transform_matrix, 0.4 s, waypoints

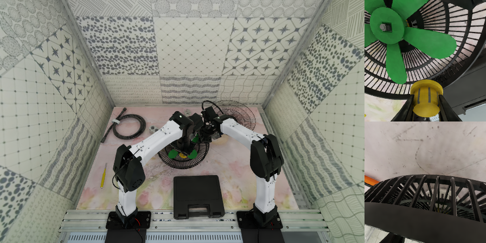R 397 -32 97, 17 44 -88, -97 -10 -24, 55. L 266 49 168, 3 -2 -100, -52 -86 1, 31. Camera -109 61 875, 63 -1 -78, 0 -100 1
right matrix: 0.197 -0.965 0.171 0.397 -0.890 -0.102 0.444 -0.032 -0.411 -0.240 -0.879 0.097; gripper: 0.055
left matrix: 0.855 -0.517 0.029 0.266 -0.517 -0.856 -0.024 0.049 0.037 0.005 -0.999 0.168; gripper: 0.031

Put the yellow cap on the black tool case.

right matrix: 0.197 -0.965 0.170 0.397 -0.889 -0.104 0.445 -0.032 -0.412 -0.239 -0.879 0.098; gripper: 0.043
left matrix: 0.693 -0.721 0.001 0.161 -0.721 -0.693 -0.001 0.001 0.002 0.000 -1.000 0.135; gripper: 0.019
